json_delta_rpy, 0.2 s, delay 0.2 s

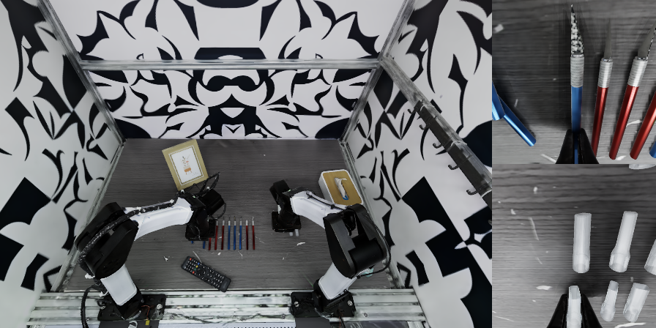R 250 -201 17, 2 2 -100, 1 -100 -2, 11. L 221 97 19, 1 -2 -100, 0 -100 2, 7. Camera -121 -45 885, 63 -2 -78, -2 -100 1

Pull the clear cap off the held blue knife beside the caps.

{"right": {"position": {"x": 0.1, "y": -0.1, "z": -0.3}, "grip": 0.00}, "left": {"position": {"x": 0.3, "y": 0.2, "z": 0.3}, "grip": 0.00}}
